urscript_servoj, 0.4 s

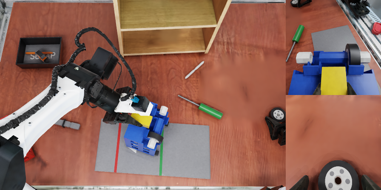R joints -48 98 22 20 -49 -46, 281 -429 17, 81 22 -55, 25 -97 -2, 73. L joints -28 99 71 -50 51 77, 238 27 146, -27 -74 -62, -94 34 0, 30. Camera 22 22 855, 37 0 -93, 0 -100 0
servoj([-0.8422, 1.7029, 0.3893, 0.3544, -0.8493, -0.8045]) # right
rq_move(57) # right
servoj([-0.4924, 1.7364, 1.2323, -0.8767, 0.8883, 1.3360]) # left
rq_move(174) # left

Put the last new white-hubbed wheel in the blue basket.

servoj([-0.8325, 1.7082, 0.3968, 0.3689, -0.8219, -0.8011]) # right
rq_move(54) # right
rq_move(255) # left
